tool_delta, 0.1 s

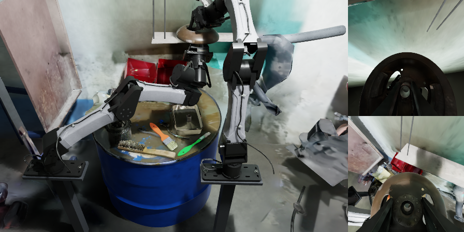R 87 398 992, -48 70 53, 82 14 56, 58. L 87 437 986, 0 -57 82, -99 -13 -9, 24. Camera 790, 0 64 77, 100 0 0

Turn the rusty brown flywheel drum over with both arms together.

R506500499501503500482 L499502502501500501476
